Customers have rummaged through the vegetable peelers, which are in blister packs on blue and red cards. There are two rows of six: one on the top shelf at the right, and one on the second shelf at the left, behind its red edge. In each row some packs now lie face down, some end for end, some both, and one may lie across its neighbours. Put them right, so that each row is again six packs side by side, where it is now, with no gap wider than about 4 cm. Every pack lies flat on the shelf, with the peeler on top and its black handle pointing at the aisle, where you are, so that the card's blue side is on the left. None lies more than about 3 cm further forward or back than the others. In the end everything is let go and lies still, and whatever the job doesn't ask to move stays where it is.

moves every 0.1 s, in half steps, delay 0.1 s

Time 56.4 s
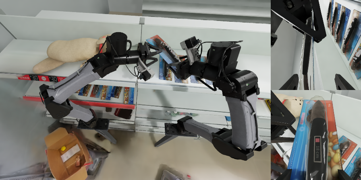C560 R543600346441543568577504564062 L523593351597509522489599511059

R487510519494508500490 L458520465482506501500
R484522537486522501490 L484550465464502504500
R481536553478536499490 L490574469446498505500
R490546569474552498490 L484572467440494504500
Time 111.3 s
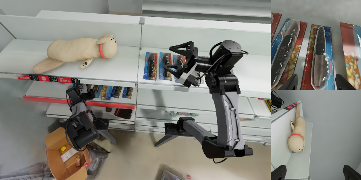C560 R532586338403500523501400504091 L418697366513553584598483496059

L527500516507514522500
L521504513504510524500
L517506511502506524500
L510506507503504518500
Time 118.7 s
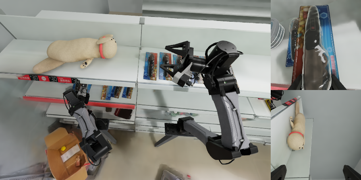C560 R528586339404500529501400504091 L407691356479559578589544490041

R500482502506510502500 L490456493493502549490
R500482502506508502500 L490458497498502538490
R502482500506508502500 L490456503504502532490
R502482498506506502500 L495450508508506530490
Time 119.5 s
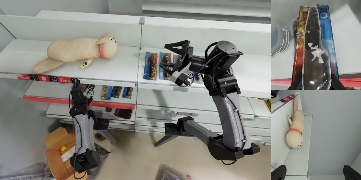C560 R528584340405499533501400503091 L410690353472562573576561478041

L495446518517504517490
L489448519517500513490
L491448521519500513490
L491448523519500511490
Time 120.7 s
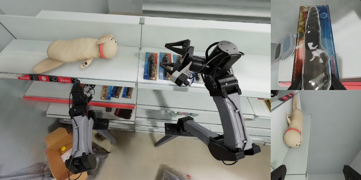C560 R528584340406499534502400502091 L409683355468554578569569480041

hold
hold
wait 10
R498498500 L526496502500514506490
R496496500502502500500 L555488507501528514490
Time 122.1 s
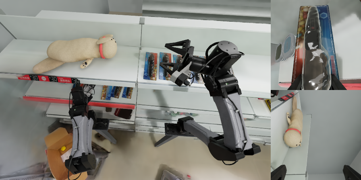C560 R527584340406499534502400502091 L410683355468553579569570480041

R496496502502504502500 L579490507501538514490
R496496504502506502500 L578498503499536510490
R498498506500506500500 L548506495496520506490
R498500506498506500500 L544512493496516500490
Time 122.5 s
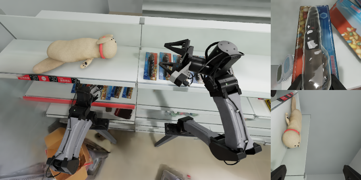C560 R526583339406498534502400500091 L425680358487549586558574467041

R500500504498506500500 L554514493494518496490
R500502504498506500500 L556516494494520494490
R500502504498506500500 L562522490489520491490
R498500502498506500500 L561528488487518487490
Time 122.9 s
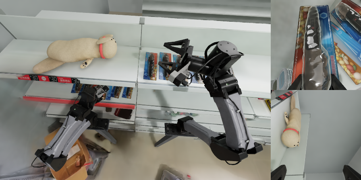C560 R526582339406498535502400500091 L436680357503549587555572457041

R500500502498506500500 L563526488487518487490
R500500502498506502500 L567528486485516481490
R500500502498506502500 L569528486485514477490
R500500500 L561522488487512477490
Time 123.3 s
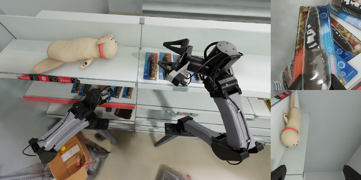C560 R525582339407497536503400499091 L447683355518554582553565446041

R500498500498506502500 L565524482482510471490
R500498500498506502500 L571528476476510465490
R500498500498506502500 L559530476478510473490
R502496498498506502500 L558532468472510472490
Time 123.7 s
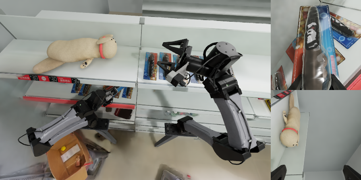C560 R524582339407497537503400499091 L457685352531557576557553437041

R502496498498506502500 L562532460468510468490
R502494496498506502500 L571534445460514468490
R502492494498506504500 L574532437454516469490
R502492494498506504500 L572522431452516469490
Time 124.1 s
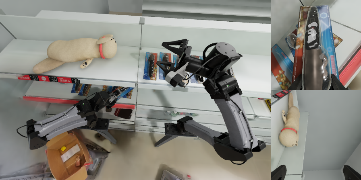C560 R524581338408496538504400498091 L466688346544562565558536427041

R502492494496506504500 L574508429452516469490
R502494498496506502500 L555498448464512476490
R504494498496506502500 L555488446465514478490
R504496496496504502500 L556486440463516480490
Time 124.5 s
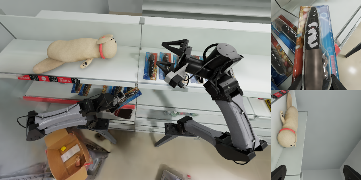C560 R523579337408494539505400497091 L476689337556567548556512418041

R502500498494504502500 L551488443467516484490
R502500494494504502500 L550482441465516484490
R503498492494504504500 L550474437463516482490
R503496492494504502500 L549472443467516484490
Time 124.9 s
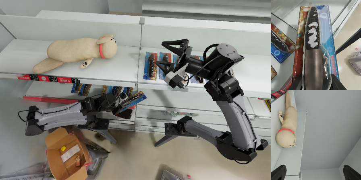C560 R523579336408494539506400497091 L484686328565569533549494413041

R506496494494504502500 L548466441465516484490
R504496494494502502500 L550460441465516484490
R504502496494502502500 L550456441465516484490
R503502492492502502500 L550446441467516484490
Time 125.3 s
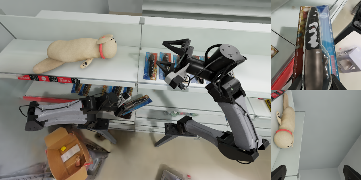C560 R523577335409492540507400496091 L490680322571567520543480412041

R503500490494502502500 L549440445467514482490
R503498490494502502500 L551432445467516482490
R504500496494504502500 L536454460473512488490
R506498496492502502500 L534450462475512488490
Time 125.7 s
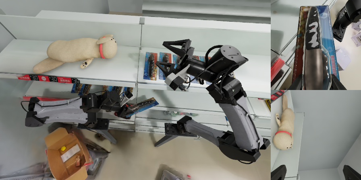C560 R522576333408491539508400496091 L497670315578562507536464414041

R506498494492502502500 L534444462477512485490
R505494490494502504500 L539428457475514482490
R503498492494502502500 L532440466479512485490
R503498492494502502500 L530438470481512485490
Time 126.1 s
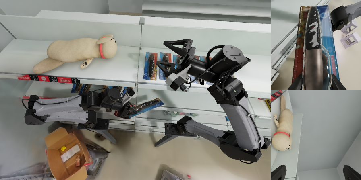C560 R522574331408489538510401496091 L502660310583555497530451418041

R506494494494502502500 L528434470481512485490
R505492492492502504500 L532420468481512481490
R504496494492502502500 L526436472483510483490
R502496496492500502500 L525434480485508483490
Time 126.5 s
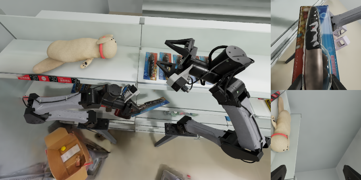C560 R523572330408487538512401496091 L506651308586550492525444421041

R504492496492502502500 L523432487485506483490
R502490496492500504500 L525416490485504479490
R502494496492500502500 L522430493489504483490
R502492498492502502500 L520430501489502483490
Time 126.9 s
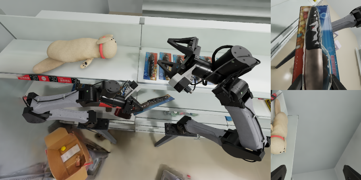C560 R523569327408484537515401495091 L509639307590541489520437425041

R500486498494502504500 L519430511489500483490
R498482498494500504500 L519418517487496481490
R496494506492502502500 L517432515491498483490
R495492510492502502500 L515430519489496483490
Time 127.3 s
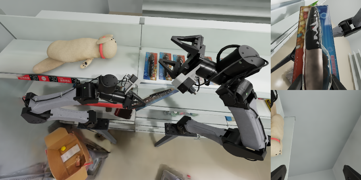C560 R524564325409480535518402493091 L511628308594533490517431429041

R493488510492502502500 L514432527487494483490
R495478508494502504500 L514420537487492481490
R495486508492502504500 L512434527489494483490
R495488508492502504500 L510434529487496483490
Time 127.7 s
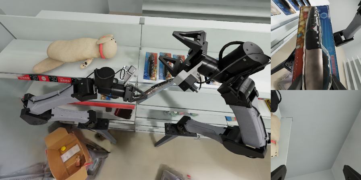C560 R523560324409477535522403493091 L512615314597523495515425435041

R495486508492502504500 L506436534483494483490
R497478508494502504500 L507428546479492481490
R497486512490504503500 L505424550473492480490
R499498514488506501500 L503424554467494480490
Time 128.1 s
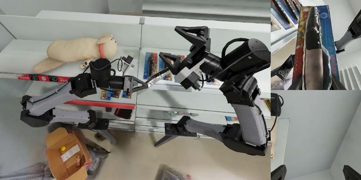C560 R524555324410474534525403492091 L512605321599515501513418445041

R497510516486506499500 L505442546471496486490
R500544528479510491500 L503450548465500486490
R502570538475516486500 L499452552459500487490
R500568534477514485500 L501466542467502490490
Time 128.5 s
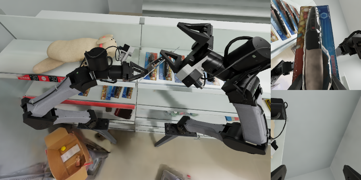C560 R524555324410474536525403494091 L512597329599509505510410459041

R499586552477522481500 L500470534471504492490
R508588560481528481500 L498474528473508492490
R510590562483530481500 L496474534473506492490
R510590569487532479500 L496476536474506494490
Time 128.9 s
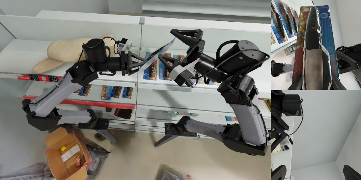C560 R524565331413485547518402501091 L511591338600505508507403476041

R511588575491534477500 L496478532474508494490
R511584575494536476500 L494478530476506494490
R504576570497530478500 L494484526480506493490
R502562562499526482500 L495486522484508495490
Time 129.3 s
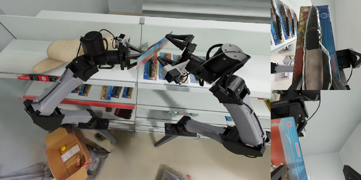C560 R524575340420494559509400502091 L509588343600503508504401490041

R499550554499522486500 L497488520486508497490
R497538550501518488500 L497490518490506497490
R497530544501516492500 L499496514492506499490
R496524538504512494500 L499498512494506498490
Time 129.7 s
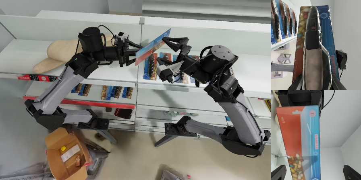C560 R525580345424498565504400502091 L508586345600502507502400497041

R494524536502512494500 L499498514496506498490
R494522534502510494500 L499498514496506498490
R496522532502510494500 L499498514
R496522530504510494500 L501498514498504498490
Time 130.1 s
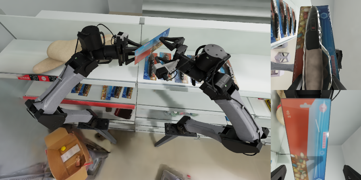C560 R523583348426501568501400503091 L507585347600501507501400501041

R498518524504508496500 L501498512
R497514522502506498500 L503500510
R497512518 L503502510
R497512516 L503504510
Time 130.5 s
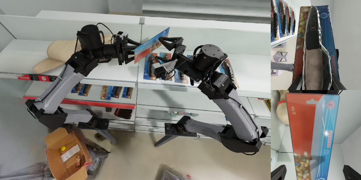C560 R523584350428501569500400502091 L507584347600501507500400503041

R497512514 L503504510
R499512514 L503504510
R499512514 L502504508
R501506510
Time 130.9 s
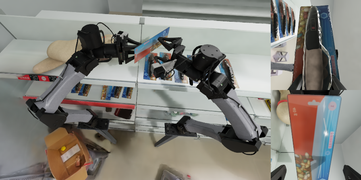C560 R523585351428501570500400502091 L507585348600501506500400503041

R500502504
hold
hold
hold
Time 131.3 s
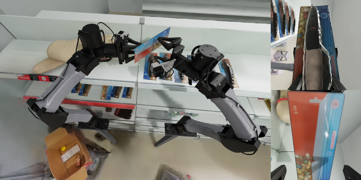C560 R523585352429501570500400501091 L508585348600500505500400502041

hold
R502500500500502500500 L509500489
R504500502500504500500 L519500481500502502490
R506500504498506500500 L524500474502504502490
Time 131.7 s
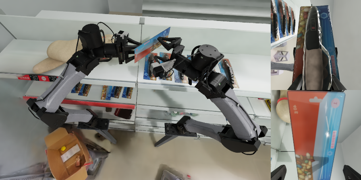C560 R523585352430501571500400501091 L508585347600500504500400501040

R504500504498506502500 L526502472
R504500502 L521508483
R504500502498504502500 L519510489
L516510493496496502490
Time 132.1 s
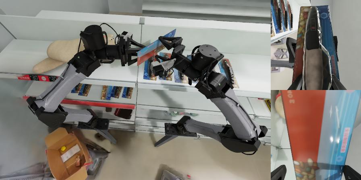C560 R524585354432501574500400502091 L511583342600499500499400498040

R502498500498504502500 L516512493
L515512491498496504490
L514512493
L512512495
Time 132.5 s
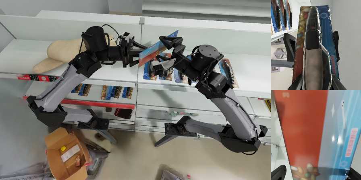C560 R525585354434501575500400502091 L513583341600499499499400498040

R498500496 L508512499496496504490
R498498496 L506512502496496504490
L504512502494496504490
R500498498498500502460 L504512502494496504490
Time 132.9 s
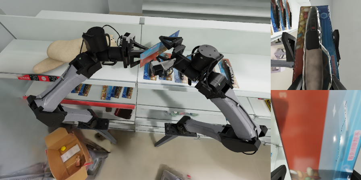C560 R525585354434501575500400502091 L513583340600499499499400497040

R500498498498500502460 L504512502494496504490
R500500498498500502460 L504512502496496502490
R500504498496500500460 L504504502
R500504498496500500460 L502506502
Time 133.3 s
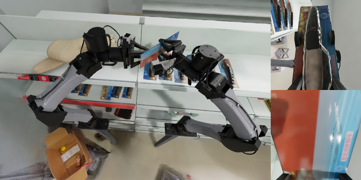C560 R525585354434500575501400501061 L514584340600500500500400498040

R498504498496500500460 L500504504
R496504498 L500506504
R496504498 L500506502
R496504498 L500504502
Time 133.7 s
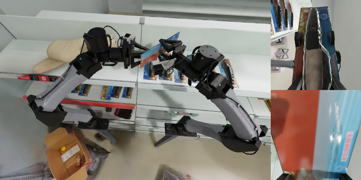C560 R525585354435501576501400502061 L514584340600501501501400499040

L500504502
L502502504
hold
hold
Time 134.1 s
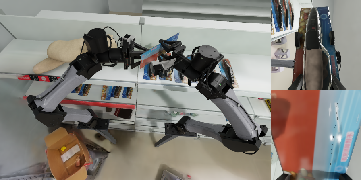C560 R525585354435502576501400503061 L514585340600501501501400500040

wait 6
L500500502502500500522
L500500502502502500522
L500500500502502500520
R504496500 L500502496
R506494500 L500504494494504502500
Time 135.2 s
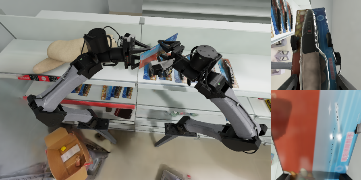C560 R524586354434502576501400504061 L514584341600499502500400496061

R506494500 L498504494494504502500
R506494500 L488504507492500504532
R504494498 L479506515490498505532
R506494498 L473506522490496505517
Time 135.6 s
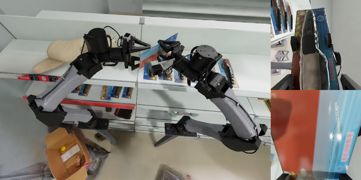C560 R524586354434502575501400504061 L514584342600500503500400496083

R506494500 L479506513490498505500
R506494498 L482506503488500505500
R504494498 L482504501488502505500
R504494498 L480504503488500505500
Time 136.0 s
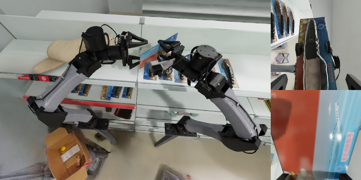C560 R524586354434502575501400504061 L511585346600500506500400497091

R504496498 L478502503488500503500
R502496500 L480500501490500503500
L480500501490500503500
L482500497490502503500
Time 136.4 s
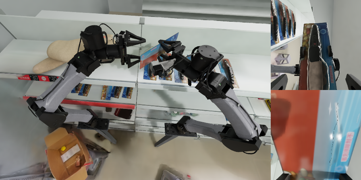C560 R525585353434502575501400503061 L509585348600501508501400499091

R500502502470500534490 L486500493490502503500
R500502502442500568490 L489500489492504502500
R500502502416500597490 L491498489492504502500
R498502502403500612490 L489498489492504502500
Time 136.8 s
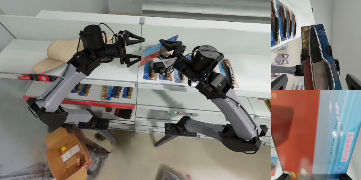C560 R525585353434501575517403516061 L509585349600501509501400500091

R498502500395500621490 L489498489492502502500
R498502502392500625490 L491496491494502500500
R498502500390500627490 L493492488
R498502500390500629490 L493488490
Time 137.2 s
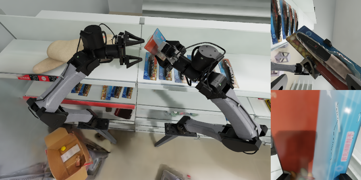C560 R525585354434501575565450558061 L508587349600503508503400504091

R498502500390500629490 L494488492
R498502500390500627490 L494488494
R498502502390500627490 L496492496
R498502502390500627490
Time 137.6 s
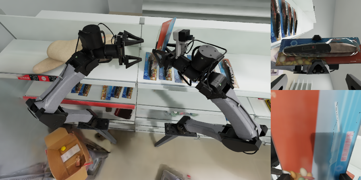C560 R525585353434500575574517565061 L507585348600502507502400504091

R498502502390500627490
R496504502390498627490
R498504502390498627490
R496504502390498627490
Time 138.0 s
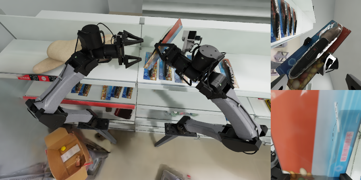C560 R525585353435500576543582538061 L507585347600502507502400503091

R496504500420498593490
R496504500450498559490
R496504500472498530490
R496504500485498515490
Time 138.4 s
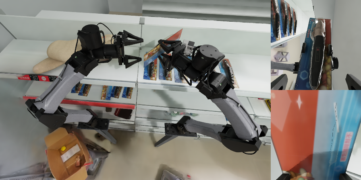C560 R525585353435500576503600503061 L507585347600502507502400503091

R496504500491498509490
R496504500494500504490
R496504500
R496504502
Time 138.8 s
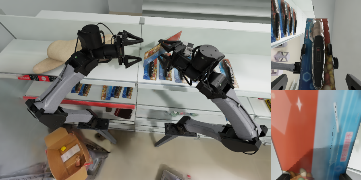C560 R525585353435500576498600498061 L507585347600502507502400503091

R498504502
R498504504
R498504502
R498502502
R498504502
R498504502
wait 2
R496502498 L515500489
R494502494 L528500474
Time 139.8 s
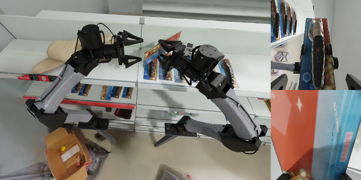C560 R524585353434500575497600498061 L507585347600502507502400503091

R494502492500502500490 L536500466500502500500
R498502496 L534500468
R500502500498506500490 L525500482
R502502500498508502490 L519500487
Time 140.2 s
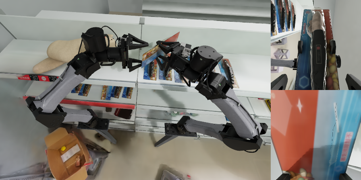C560 R523585351433500575498600498061 L513585341600502503502400503091

R502502500498506502490 L517500489
R504502502498506502490 L515500489
R506502504498506502490 L513500491
R504502502498506502490 L511500491
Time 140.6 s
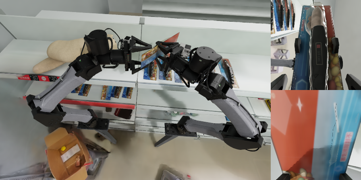C560 R522586351434500575498600498061 L515585338600502504502400503091

R502502500 L509500491498498500500
L508500494
R504502502 L506500496
R504502502 L506500498
